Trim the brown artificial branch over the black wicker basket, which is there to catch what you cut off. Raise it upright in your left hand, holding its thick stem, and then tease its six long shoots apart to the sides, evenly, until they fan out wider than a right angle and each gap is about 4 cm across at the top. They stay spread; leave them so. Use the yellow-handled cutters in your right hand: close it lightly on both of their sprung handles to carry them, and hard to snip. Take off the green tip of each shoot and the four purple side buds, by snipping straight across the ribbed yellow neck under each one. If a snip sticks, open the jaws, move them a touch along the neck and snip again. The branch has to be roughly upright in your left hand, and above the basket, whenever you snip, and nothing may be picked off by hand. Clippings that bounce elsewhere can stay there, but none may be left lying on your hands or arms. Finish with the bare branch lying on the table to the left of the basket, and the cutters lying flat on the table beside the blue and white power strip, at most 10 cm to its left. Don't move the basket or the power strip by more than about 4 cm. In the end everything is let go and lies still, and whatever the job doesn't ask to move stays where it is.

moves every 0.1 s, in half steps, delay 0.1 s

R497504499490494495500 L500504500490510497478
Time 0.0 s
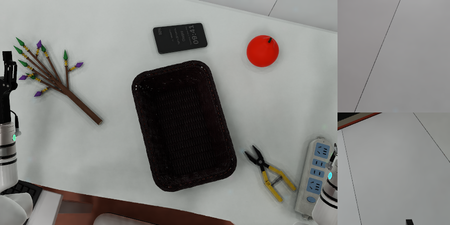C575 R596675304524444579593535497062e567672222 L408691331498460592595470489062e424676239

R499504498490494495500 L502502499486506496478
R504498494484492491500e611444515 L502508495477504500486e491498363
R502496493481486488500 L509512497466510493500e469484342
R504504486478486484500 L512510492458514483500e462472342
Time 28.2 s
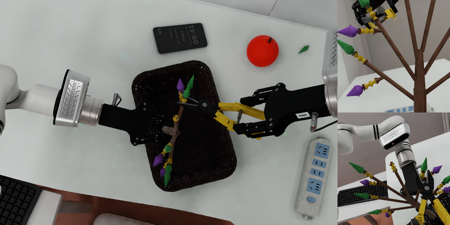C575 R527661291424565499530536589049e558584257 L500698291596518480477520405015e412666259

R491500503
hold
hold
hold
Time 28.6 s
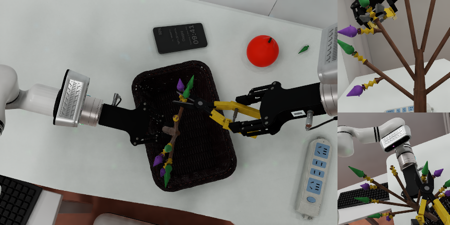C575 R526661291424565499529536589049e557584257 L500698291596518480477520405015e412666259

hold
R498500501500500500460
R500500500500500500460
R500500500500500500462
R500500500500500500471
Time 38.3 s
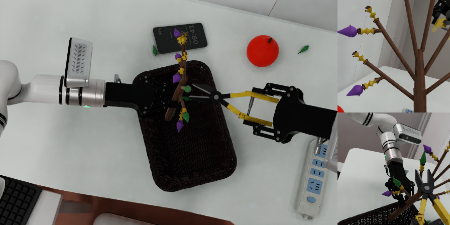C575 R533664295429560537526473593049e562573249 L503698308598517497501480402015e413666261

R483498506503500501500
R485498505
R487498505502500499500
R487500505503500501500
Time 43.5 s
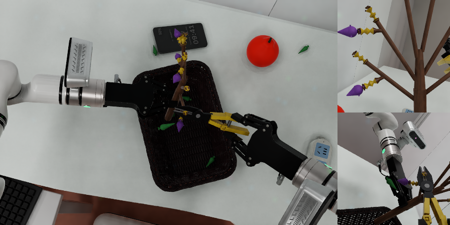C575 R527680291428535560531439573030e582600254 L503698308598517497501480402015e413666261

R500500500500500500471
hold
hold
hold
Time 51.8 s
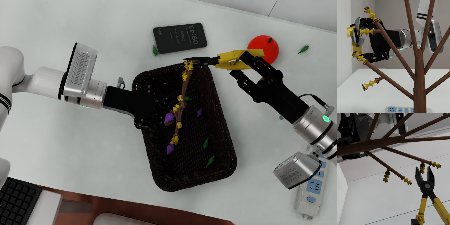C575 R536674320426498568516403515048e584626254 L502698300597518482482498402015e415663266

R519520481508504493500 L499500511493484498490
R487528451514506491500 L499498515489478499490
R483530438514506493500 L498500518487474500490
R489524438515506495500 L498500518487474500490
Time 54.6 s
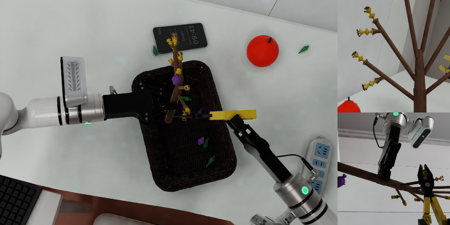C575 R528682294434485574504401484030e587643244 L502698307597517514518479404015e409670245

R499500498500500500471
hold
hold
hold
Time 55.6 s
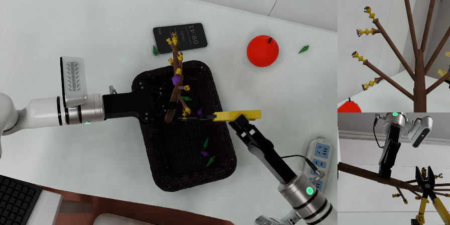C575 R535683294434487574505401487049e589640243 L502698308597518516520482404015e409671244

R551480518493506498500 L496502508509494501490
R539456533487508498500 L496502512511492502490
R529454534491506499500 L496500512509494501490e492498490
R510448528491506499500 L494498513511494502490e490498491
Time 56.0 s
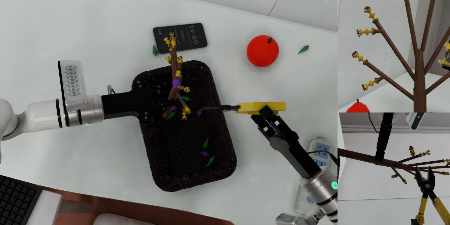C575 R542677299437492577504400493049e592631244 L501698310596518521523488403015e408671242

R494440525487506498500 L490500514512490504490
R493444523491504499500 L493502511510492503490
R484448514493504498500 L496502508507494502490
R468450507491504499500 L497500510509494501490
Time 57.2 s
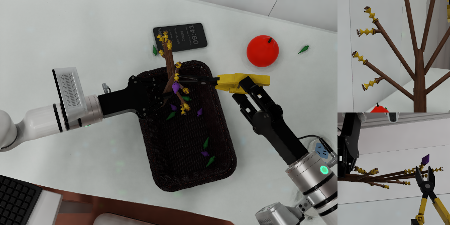C575 R527658302442505581504400509049e588606251 L499698313593518531532500405015e407671238

R486500503
R488498502498502501500
R488500502
R488500502 Le487494506
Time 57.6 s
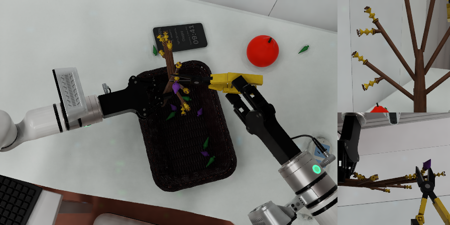C575 R525658302443506582504401510049e586606252 L499698313593518531532500405015e407671238

R494500502 Le487494506
hold
hold
hold
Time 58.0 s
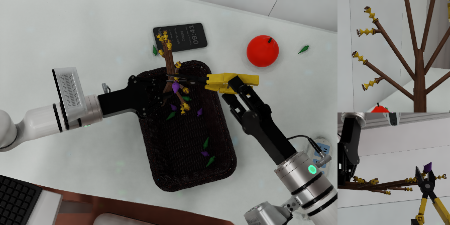C575 R524658302443506582504401510049e586607253 L499698313593518531532501405015e406670238

hold
hold
hold
hold
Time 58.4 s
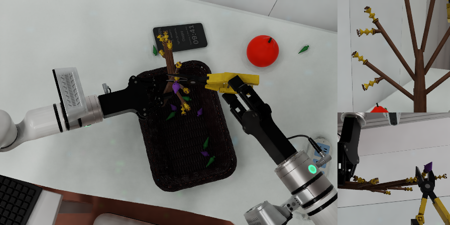C575 R524658302443506582504401510049e586606253 L499698313593518531532500405015e405670238

hold
R501498502499500498460
R501498502499500498460
R500498500500500500461
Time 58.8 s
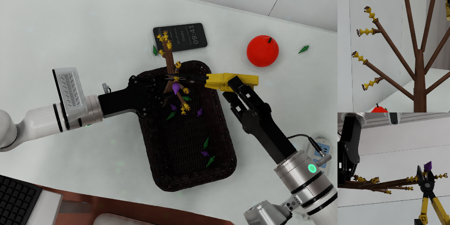C575 R524658303443506582504401510040e586606253 L499698313593517531531500405015e405670238

R499500498500500500461
R499500498500500500461
hold
hold
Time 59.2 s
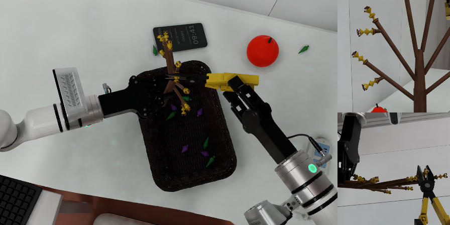C575 R524658302443506582503401510040e586606253 L499698313594517531531500405015e405670238

hold
hold
hold
hold
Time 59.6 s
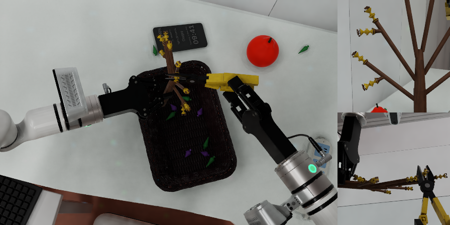C575 R524658302443506582504401510040e586606252 L499698313593517531531500405015e405670238

R504500501500500500514
R508500499500500500507
R523500499500500500505
R538502500
R549508500494512508500 L489494499490494508490
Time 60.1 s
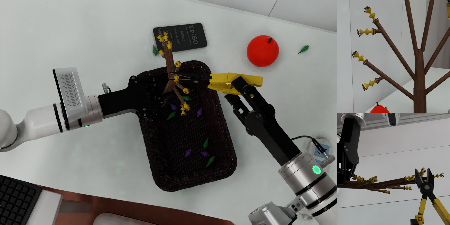C575 R527658301442506581505401511050e587606251 L499698313593518531532501405015e403669238

R551512499488522519500 L478492497482486515490
R547524496483528523507 L470494500483484519490
R544534493481528524500 L466498501481484519490
R544544491481526524500 L464496506484484520490
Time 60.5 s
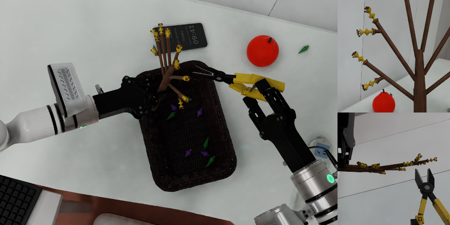C575 R536661301456507589522404519050e591612248 L494697314587533537543489410015e395664238

R542550492483526523500 L465496508484484522490
R539556491483526523500 L465496510484486522490
R538562489481526525500 L466494512486488522490
R538566487481526524500 L463500510484488520490
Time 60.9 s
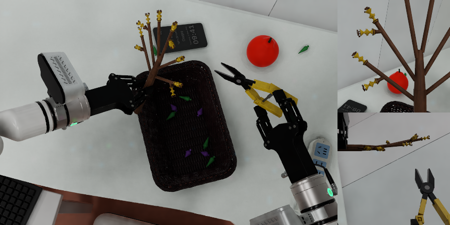C575 R544671299471511595543413524050e594623245 L486696316576550541556482419015e386655243

R535568486481526524500 L465500510484486520490
R533570486483526523500 L462504507484486520490
R533574484483526523500 L462506507484486520490
R530576483481526524500 L460512505481484519490
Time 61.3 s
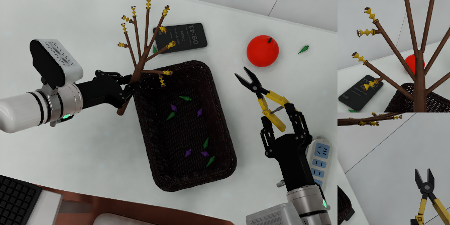C575 R551686296487520597564427524050e594635241 L477698317561567541569479431015e385651250

R530574483481526524500 L463514502481486519490e499472547
R518546490487514513500 L477510501489494512490e498478532
R515546488489514512500 L477512500490494514490
R523560488486522520500 L465522495482486517490
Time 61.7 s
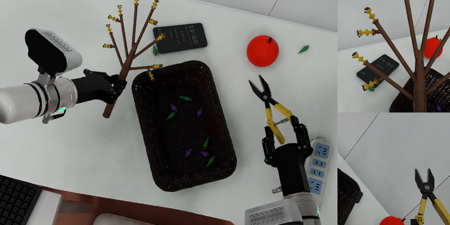C575 R555694295496527596575437521050e594641237 L472700317552576538576479438015e386647256

R526574483481526524500 L458526495481484519490
R526570483481524524500 L458532493479484520490
R523570481481524524500 L458538489479484520490
R523568481482524521500 L459540485479484518490
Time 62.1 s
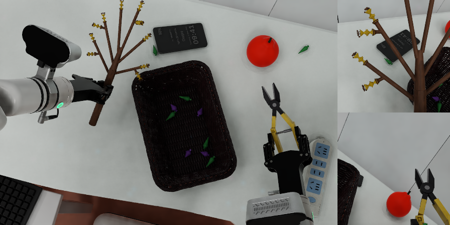C575 R560708291507539592588454513050e593646234 L463707316537587532585482451015e388645263

R521564482483524523500 L458546483479486518490
R521562482481526524500 L459548480479486518490
R521558482481526524500 L462552475479484518490
R519556483481524524500 L464554474479484518490
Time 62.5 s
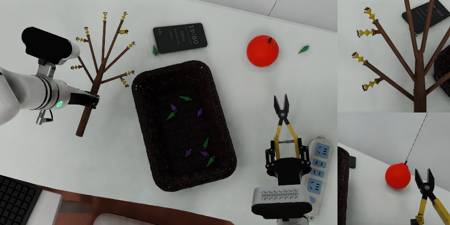C575 R564720288515552584596471501050e594648231 L454716312522595521592487464015e392645267

R520554485480524522500 L466558474479484518490
R523550486482526521500 L468558475479484518490
R516532490489516512500 L483536482487492511490
R515530488489514512500 L486536484487492511490
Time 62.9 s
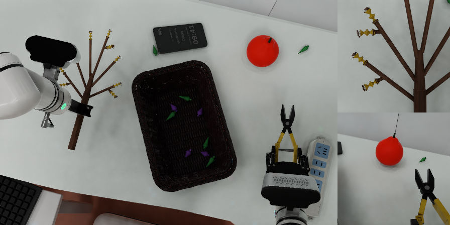C575 R567729286519563576598485488050e595647230 L447727308509599510597493475015e396647270

R515538488484520520500 L476552479482486515490
R514528491487514513500 L483538481487490511490
R513522494491514511500 L490538482494496506490
R511528494489518517500 L485552482496498506490
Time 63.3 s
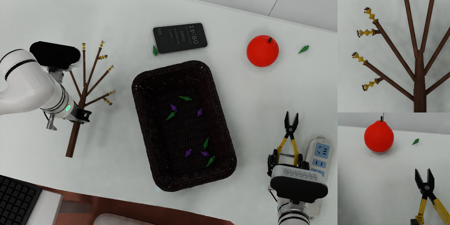C575 R568734284519571568597495478050e596646230 L444735305502600502598499482015e400650271

R513528494487516513500 L482552479495498504490
R511530494494508506500 L489542487
R507534496 L495536491
R506538492 L497530491
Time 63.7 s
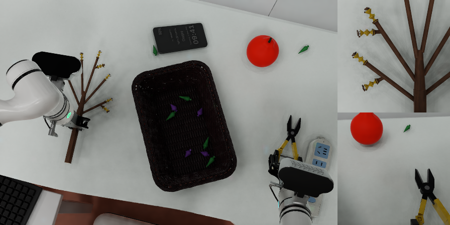C575 R570740284519575564596500471050e596646230 L441744303500600501599500483015e401653269

R500532494 L497524492
R500526494 L498520494
R500522494e499514484 L500516494
R502518495e500514481 L500514494
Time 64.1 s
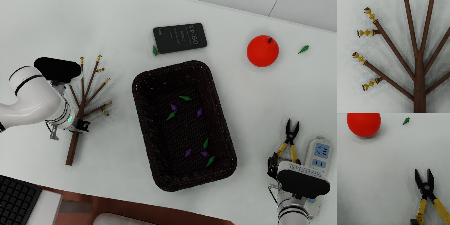C575 R570745283519575564596500472050e595649228 L441748302500600501599500484015e401654268

R502516495 L498514494
R502516495 L498514494
R501518496 L498512494
R501514496 L501510496
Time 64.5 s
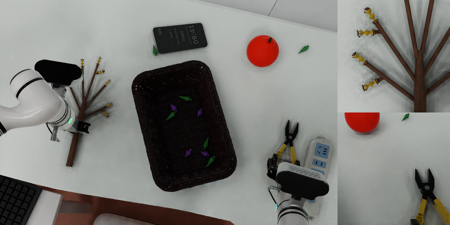C575 R571748283519575564596500471050e595651226 L440751301500600500599500484015e402655267

R501508496 L499506496
R501504497 L501502497
R501504497
R501504497
R501504497
R501504496
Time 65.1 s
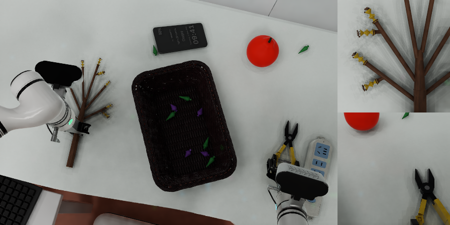C575 R571748283519575563596500472050e595651226 L440751301500600500599500484015e402655267

hold
hold
hold
hold
R500500500500502500514 L500500500500500500526
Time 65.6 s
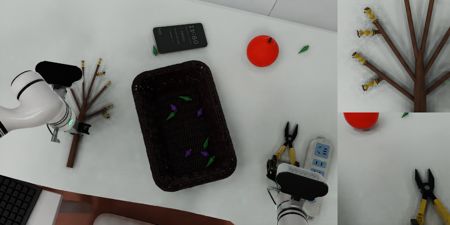C575 R571749283519575563596500471050e595651225 L440751301500600500599500483015e402656267

R500500500500502500513 L500500500500500500526
R501498502500500500508 L500500500500500500521
L500500500500500500505
hold
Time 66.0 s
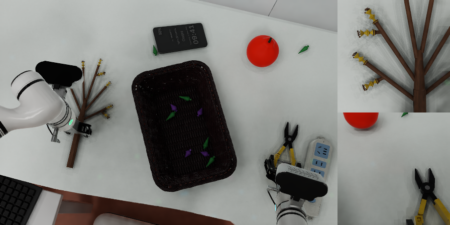C575 R571749282519575563596500471061e595651226 L440751301500600500599500483039e402655267

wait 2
R499482496 L500484500
R497464491 L500468500
R497438484 L499444503
R499420479 L498428501
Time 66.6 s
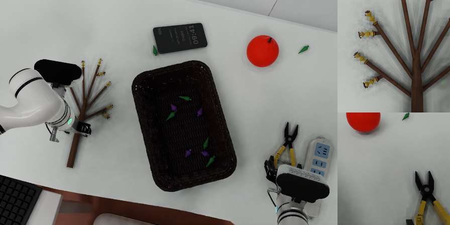C575 R569742280518576563596500471061e597648225 L440745301500600500599500483039e400653268

R499410479 L497422503
R501412478 L497422503
R502448489 L497454503
R506484498 L499484503
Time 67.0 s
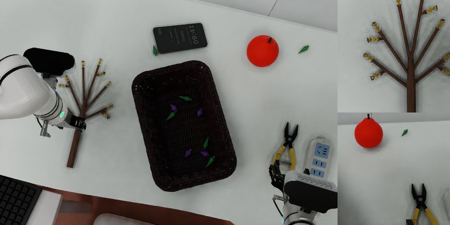C575 R568726276519575563596500471061e600642225 L440731301500600500599500483039e398648270

hold
hold
hold
hold
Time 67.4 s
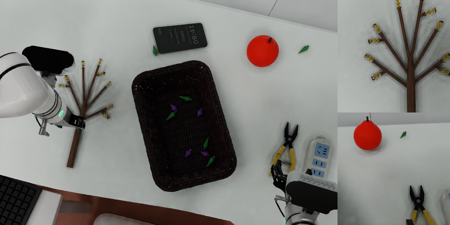C575 R569726276519575563596500471061e601641225 L440731301500600500599500483039e397648270

hold
hold
hold
hold
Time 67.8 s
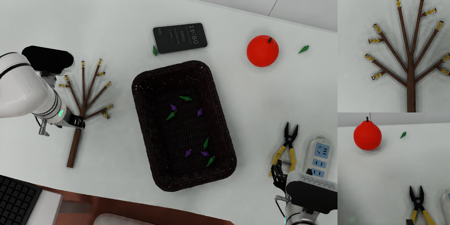C575 R569726276519575563596500471061e601641225 L440731301500600500599500483039e397648271

hold
hold
hold
hold
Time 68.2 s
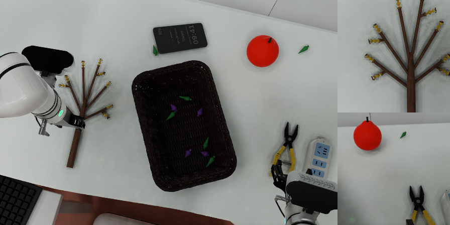C575 R569726276519575563596500471061e601641225 L440731301500600500599500483039e397648271

hold
hold
hold
hold
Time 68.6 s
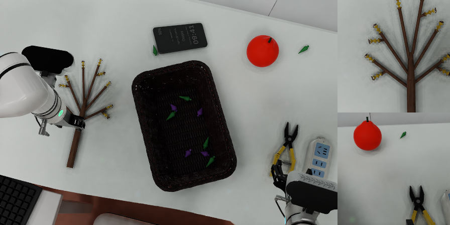C575 R569726276519575563596500471061e601641225 L440731301500600500599500483039e397648271

done
